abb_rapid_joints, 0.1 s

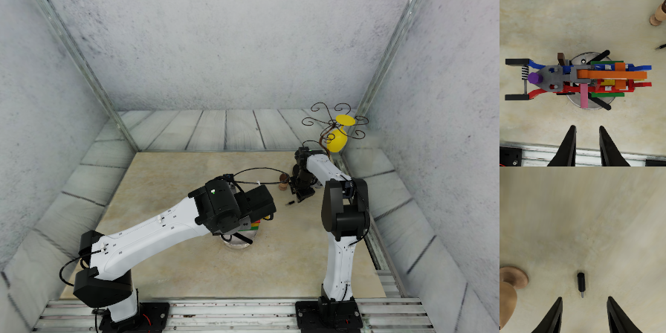R joints 3 125 100 -67 -4 73, 413 -268 55, -1 6 -100, -94 -35 -1, 44. L joints -67 109 120 -92 -28 -70, 216 -3 258, 48 6 -87, 10 -100 -1, 19. Camera -55 -55 792, 66 -1 -75, -1 -100 0
T_ROB_R: MoveAbsJ [3.4,124.6,100.4,-66.6,-3.8,72.9], vmax, fine, tool0;
T_ROB_R: g_MoveTo 43.7;
T_ROB_L: MoveAbsJ [-66.5,108.7,119.5,-92.1,-27.6,-70.1], vmax, fine, tool0;
T_ROB_L: g_MoveTo 18.9;

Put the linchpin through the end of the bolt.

T_ROB_R: MoveAbsJ [3.6,125.7,98.3,-62.7,-3.7,70.3], vmax, fine, tool0;
T_ROB_L: g_MoveTo 18.7;
